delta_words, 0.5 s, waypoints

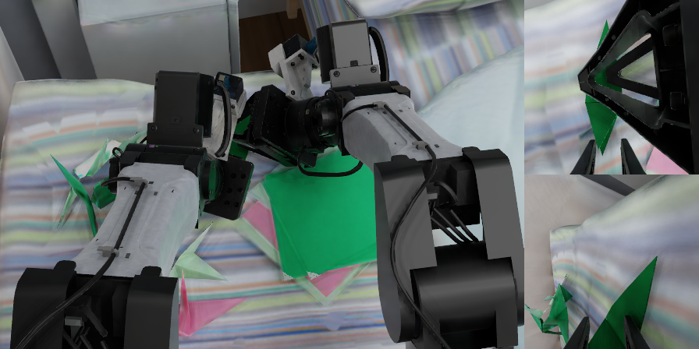R -30 785 489, -75 61 25, 63 77 3, 33. L -51 783 427, 17 87 47, 94 -1 -33, 25. Camera 810, 0 87 48, 100 0 0

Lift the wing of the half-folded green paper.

R right 1 down 7 near 8 tipnear 3 tipright 1 open 1 L right 3 down 5 away 18 tipaway 11 cw 1 tipright 4 close 1
